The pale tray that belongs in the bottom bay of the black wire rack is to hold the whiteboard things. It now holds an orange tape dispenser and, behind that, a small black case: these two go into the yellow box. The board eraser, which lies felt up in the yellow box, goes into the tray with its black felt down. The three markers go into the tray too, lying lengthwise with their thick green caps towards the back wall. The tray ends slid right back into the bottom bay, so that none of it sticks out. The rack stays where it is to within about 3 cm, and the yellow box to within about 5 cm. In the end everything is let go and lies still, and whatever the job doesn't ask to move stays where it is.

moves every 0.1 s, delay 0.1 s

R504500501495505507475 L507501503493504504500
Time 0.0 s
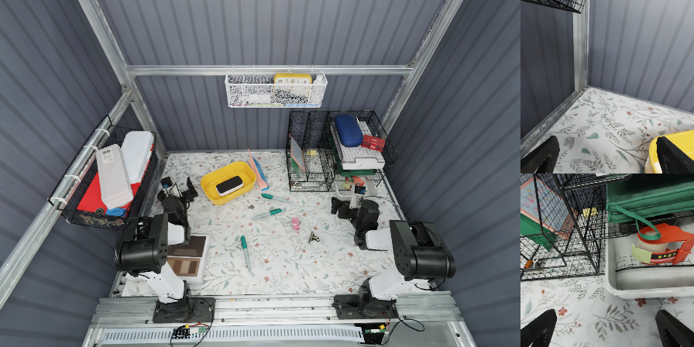C551 R590706383493541591599516500090 L416686391472507596595486529090

R509499502490510513475 L514502506486508508500
R514496505484516522471 L522501509478514513494
R519492507481522527483 L530497512473519517494
R523496504477527530492 L536504512467523519500
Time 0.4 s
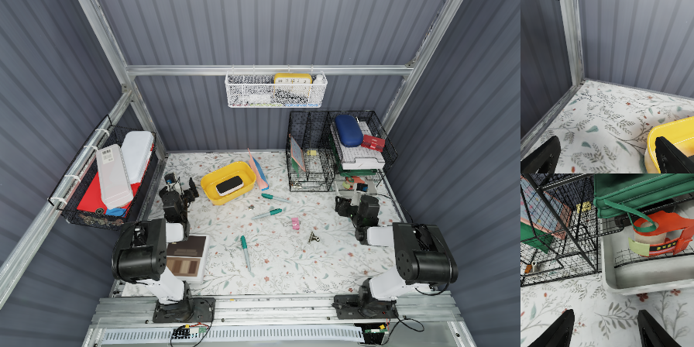C551 R591706384494547588597525493057 L418687392475516596596492526087

R524505498473529532500 L538516510462526520500
R523509493471531532500 L539526505460528519500
R522510491471533532500 L539530501460530518500
R521512491470535530500 L540532499460532517500
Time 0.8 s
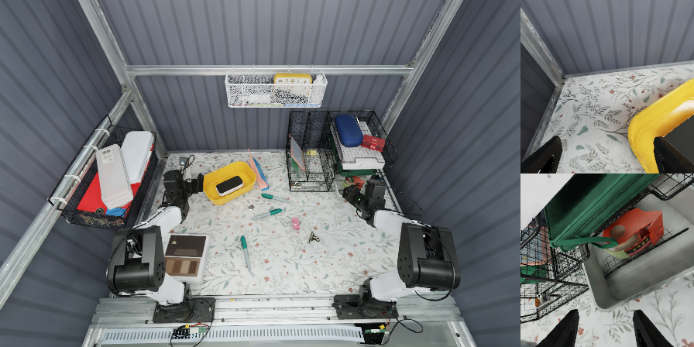C551 R598701389499564577577550460049 L429683400493541591599517500085

R521515489469536529500 L541535498460534516500
R521515488470537527500 L541536496461536513500
R521512487471539526500 L541534493463537511500
R519511486473536522500 L540531491465538508500
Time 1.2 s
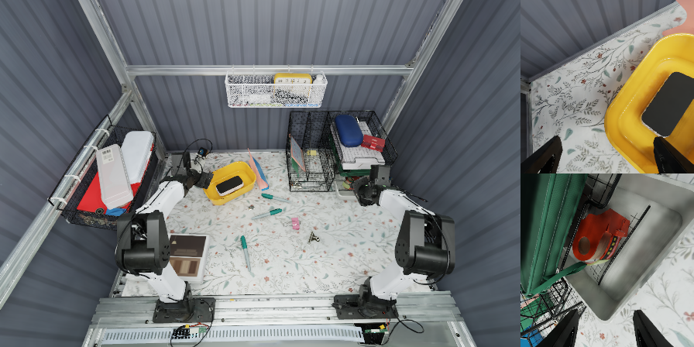C551 R604701391501580559542553427049 L440687406510569572590525463085

R517510485475534519500 L541529489466539506500
R513509483479527514500 L538526486468536503500
R510508483482522511500 L535524483471533501500
R507507484487514507500 L528520478475526500500
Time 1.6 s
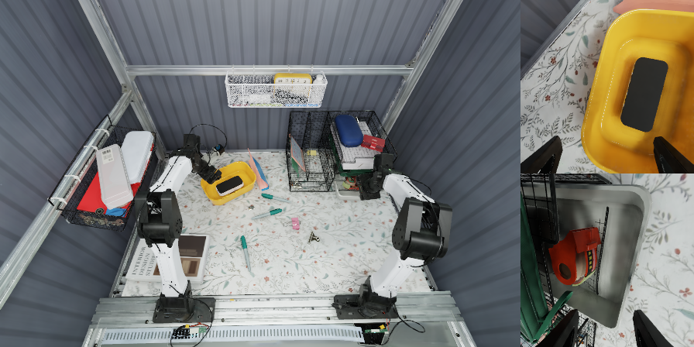C551 R609702392501590544512544411049 L449692411523585548572519433085

R505505487491509504500 L522516476479521499500
R504504490494505502500 L515510477485514499500
R504503493495503501500 L510506480489510498500
R504502495496503500500 L507505483492506498500
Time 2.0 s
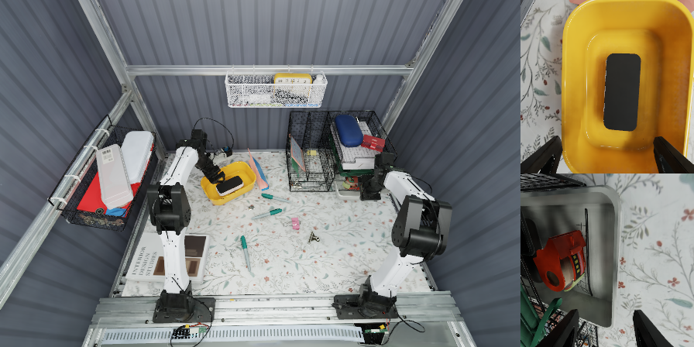C551 R609703389499593537500537407049 L455697409529592527556506417085

R504502496497502500500 L507503489494504498500
R504502497498502499500 L506504492496503498500
R503501497 L506504493496503498500
R502501499 L505504494497503498500
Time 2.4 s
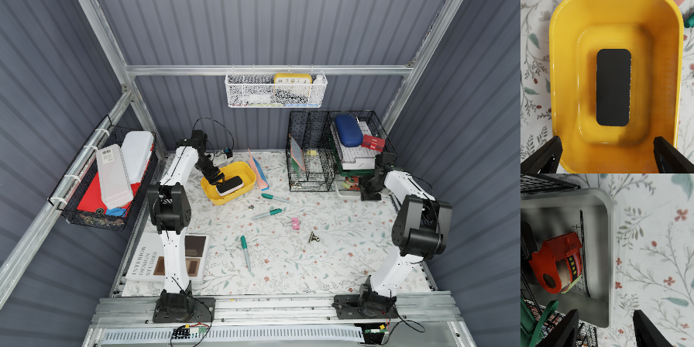C551 R610704388499594535498535406049 L455697407530593523554503416085

L504503496498502499500
L503501498
hold
hold
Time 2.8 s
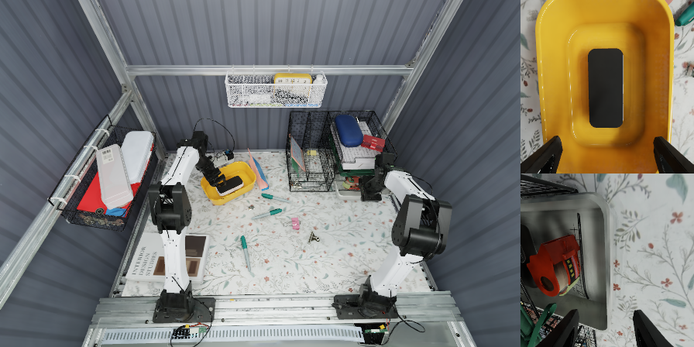C551 R610704387500594534498534406049 L457698405532593520552500415085

hold
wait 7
R500508504500498500500 L501515502
R501516507500497500500 L503531504500500500500
R501523510500496500500 L505546505
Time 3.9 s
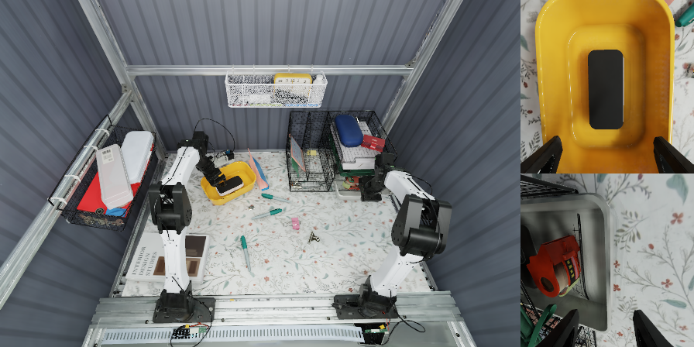C551 R611705388501594534498534406049 L457700405532593520552500415085

R501525510500494500500 L507551508500499499500
R500522508501495500500 L507547510
R500518506501496500500 L506540509
R499517503501497501500 L504530508
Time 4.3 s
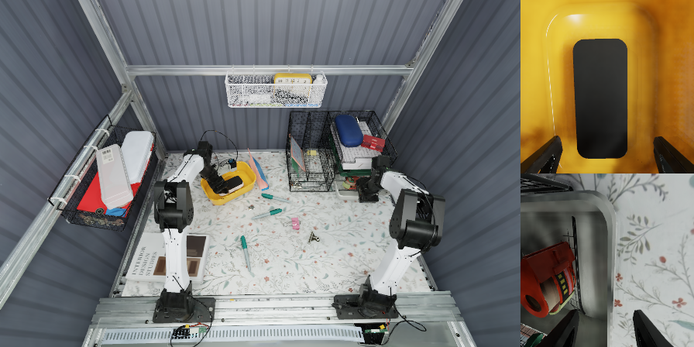C551 R611712391500594533500533406049 L458714406532593518551499414085

R498519500500497501500 L504524506
R497516498499497501500 L503517504
R497512496499497501500 L503513501
R497508496 L502510499
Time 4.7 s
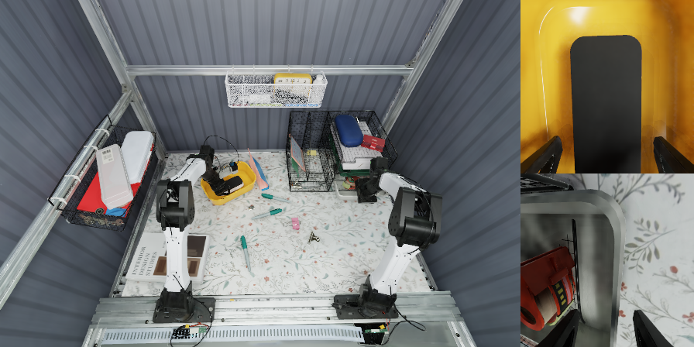C551 R612715392501594534501534406049 L459719408532593521552501414085

R497507496 L502509498
R497507495 L502509497497499499500
R497507494 L502509496497499499500
R497506495 L502508496497499499500
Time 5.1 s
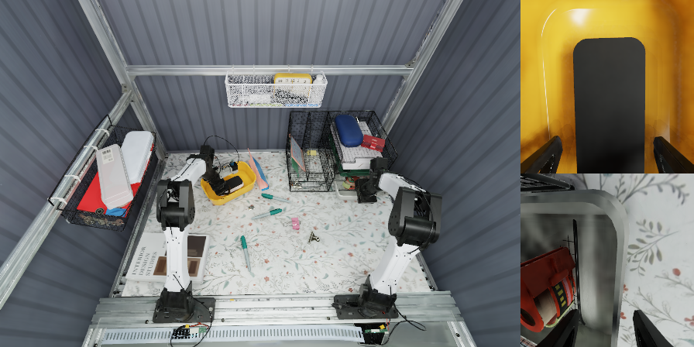C551 R612715392501594534502534406049 L459719408532592521552502414085

R498503497 L501506497
R499501500500500501467 L501502499499500500460
R500501500500500501467 L500501499499500500460
R500501499500500501484 L500500500500500500460
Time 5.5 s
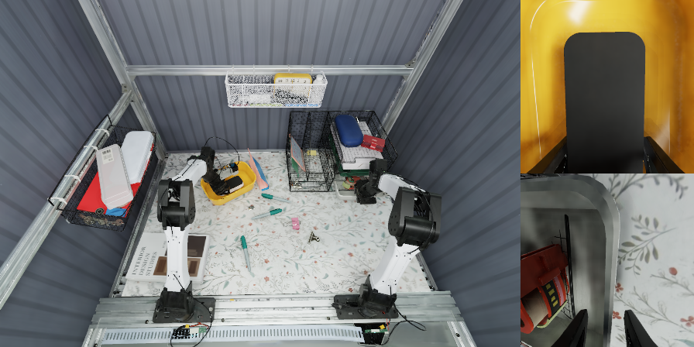C551 R611716392499594533503534406025 L459721408532593519552500415062

L500500500500500500460
L500500500500500500460
L500500500500500500460
hold
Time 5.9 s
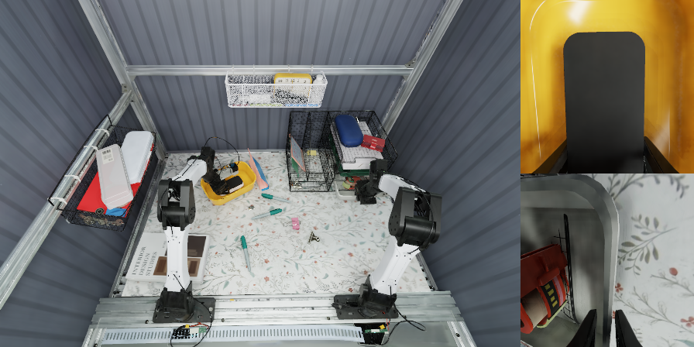C551 R611717391498594534503534406016 L459721408532593519552499415059

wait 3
R499500489496501500500 L499483499
R499500478492502500500 L499466499
R499500467488503500500 L498444499
R499500457485504499500 L497427501
R499500446484504499491 L497425496503499499490
R500500441485504499491 L497430488502498499490
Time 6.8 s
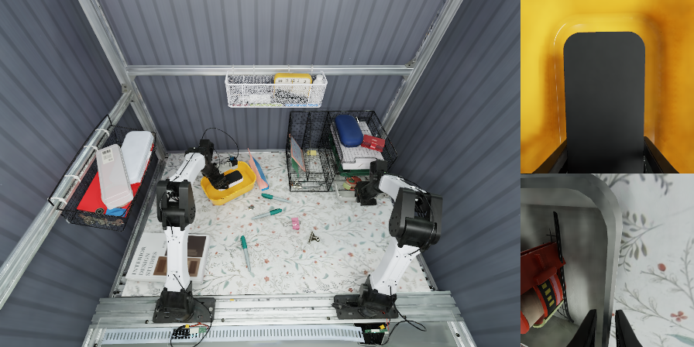C551 R610717388498595530503530405014 L459709409532593519552499415059

R502497440488504499489 L502448467504490496490
R502496442491503499490 L507458452508482492490
R502494440493502498490 L514465440514474489490
R502491440494502498490 L519466448523469487490
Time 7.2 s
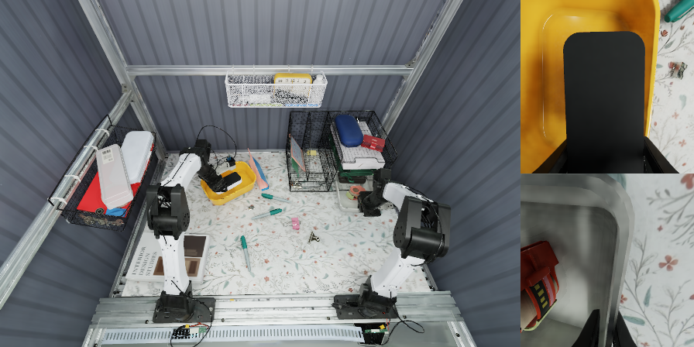C551 R610717373498597523501523403011 L460702393533593517561493421059

R502491438496501498490 L518469467527469487490
R502491439497501498490 L514472480527469488490
R502491441 L507472498524473490490
R501491444 L503474503521477492490
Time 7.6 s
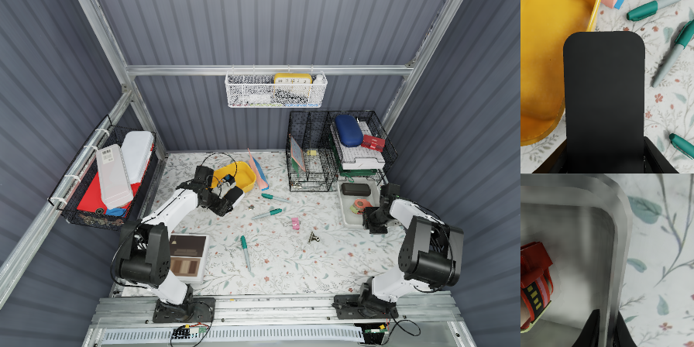C551 R610717353498598519499519402011 L467701371535586537578495438059

R501490455 L499474513517484495490
R501489464501497497490 L496476516514489497490
R498489481502491497490 L495477518512493498490
R496490492503486498490 L495479514510495499490
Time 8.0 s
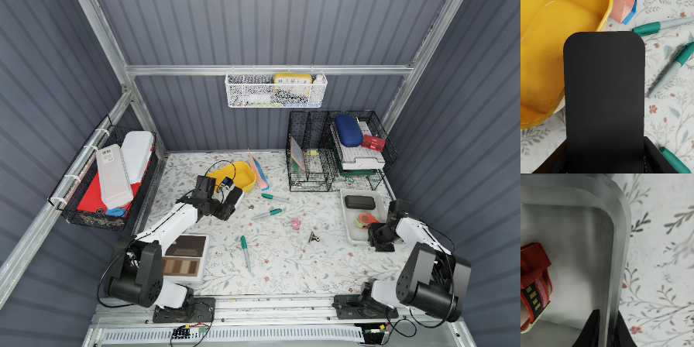C551 R609716337498599516498516401011 L468699370533581548586495448059

R493491499503479498490 L495481512509496500490
R491491500504475498490 L495482511509497501490
R488492498504471499490 L496483509508497501490
R486492498504469499490 L497487507506498500490
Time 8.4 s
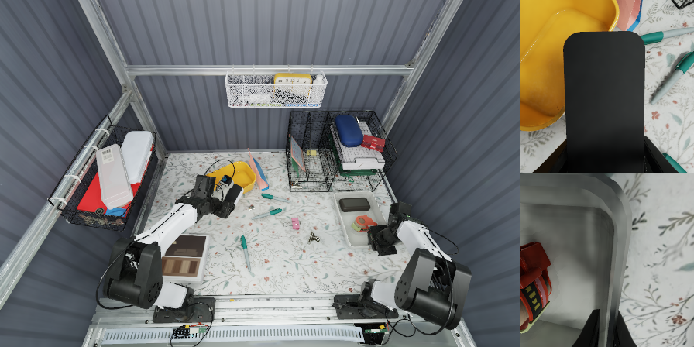C551 R608715334497599515514516402011 L468697372532579552587497451059

R485492498503469500490 L498493504503499500490
R485492499504470500490 L499498502
R486492499504473500490
R486493500504476501490
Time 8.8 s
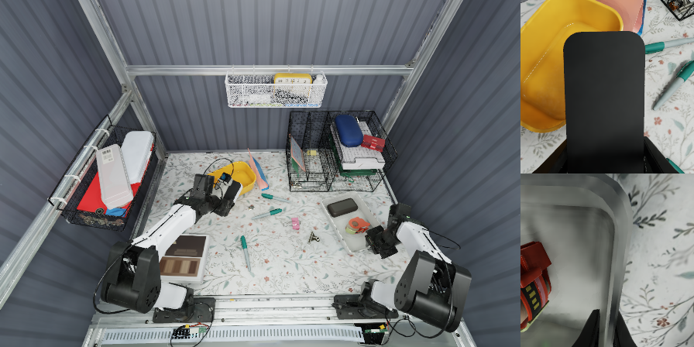C551 R606715333493599514538516409011 L467694373531577556587499452059

R488498501504482501490
R490504503503487501490
R491503503503491501490
R493500503503493500490
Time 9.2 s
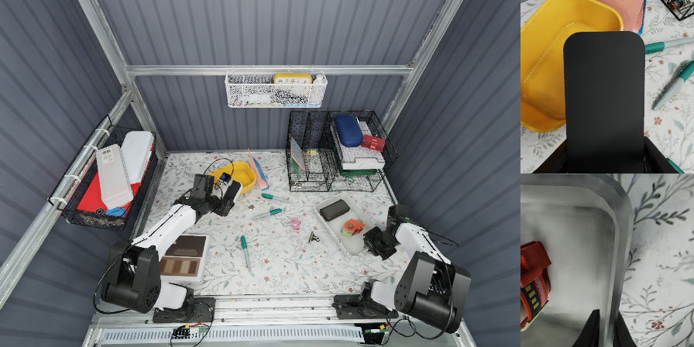C551 R604716332491598515550517415011 L467694373531577556588499452059

R494498502502494500490
R495498502501495500490
R495497501501495500530
R495497501501495500530
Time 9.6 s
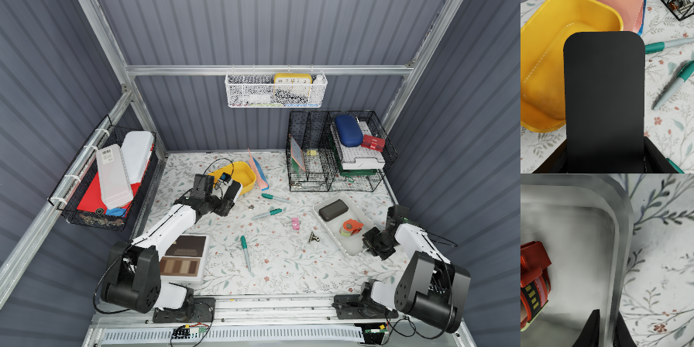C551 R603717333490598515551518416014 L467694373531577556588499452059

R497497501501497500522
R499497501
R500497501
R500497501 L501502499
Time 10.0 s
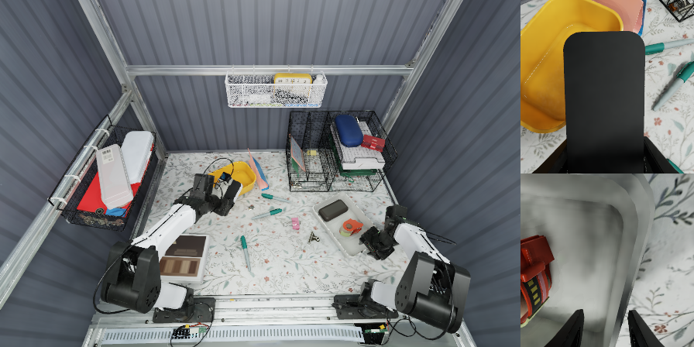C551 R602717333489598515555519419040 L467694373531577556588499452059

L501502499
hold
hold
hold
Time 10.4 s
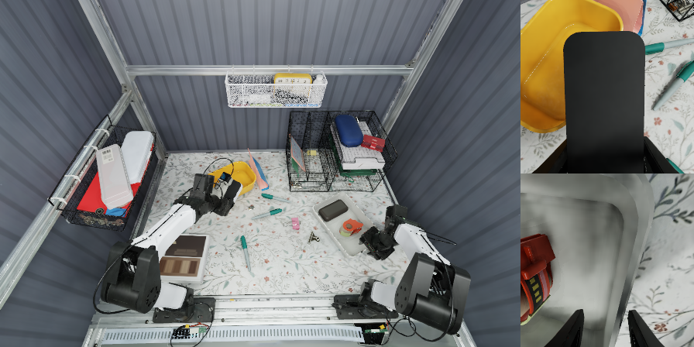C551 R602716333489598516555519419040 L467694373531577556588499452059

hold
hold
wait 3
R500484500 L510495497499499492490
R500468499 L520488495499497483490
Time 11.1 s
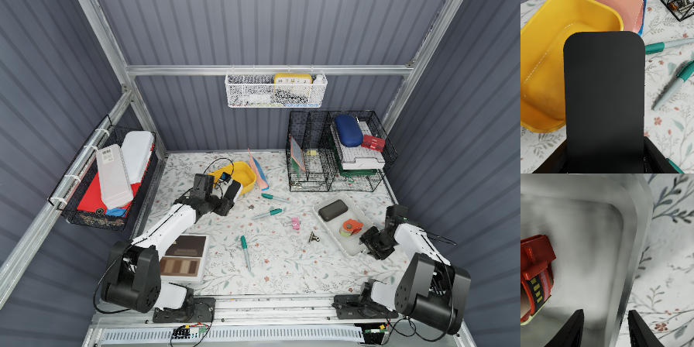C551 R602716333489598516554519418040 L467694373532577556588499452059

R498450499501500501500 L535480492498496471490
R495442497501500502500 L546472489498495463490
R480451499508501507540 L553467486497496458490
R467462501515502511540 L556462487495496455490
